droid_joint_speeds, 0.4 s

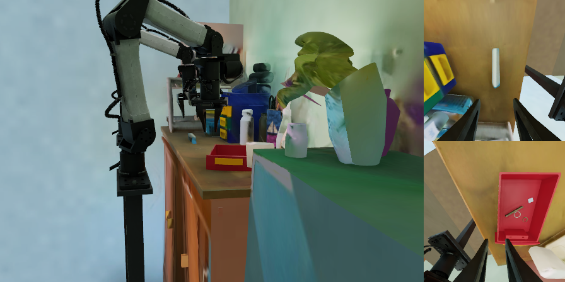R joints 20 82 63 -67 -4 -48, 231 -212 111, 4 9 -99, 93 -37 1, 27. L joints -21 90 69 -67 4 72, 258 198 108, 2 -8 -100, -100 5 -3, 54. Camera -33 -1180 249, 26 95 -17, 96 -27 1

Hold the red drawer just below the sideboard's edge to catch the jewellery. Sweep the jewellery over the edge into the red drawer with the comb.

done
